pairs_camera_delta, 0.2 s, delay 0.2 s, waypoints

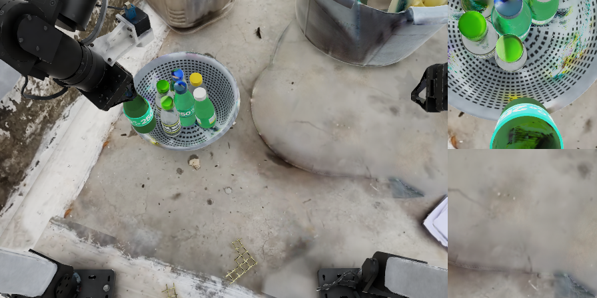R 342 -86 524, -2 -2 100, 100 1 2, 61. L -168 -100 559, 26 12 96, 74 62 -28, 24. Camera 742, 1 -41 -91

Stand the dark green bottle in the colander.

R: position x=-1 y=+0 z=+0 rotation rx=+0.0 ry=-0.1 rz=+0.0 grip=-1 | L: position x=+66 y=-4 z=+13 rotation rx=-0.4 ry=+4.3 rz=+9.2 grip=-5
